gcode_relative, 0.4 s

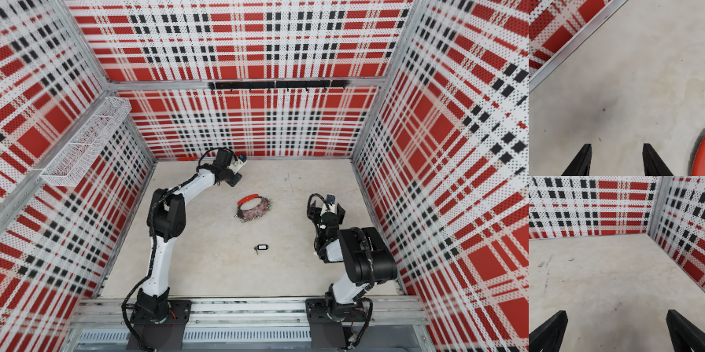R 374 -328 102, 94 -23 -23, -23 -97 5, 92. L 557 80 85, 57 -23 -79, -62 -75 -23, 46. Camera -121 -71 894, 64 1 -77, 0 -100 -2

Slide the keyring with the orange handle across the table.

T2 G91 G1 X-27.1 Y-29.0 Z1.8 A0.5 B8.1 C-7.8 S45.7
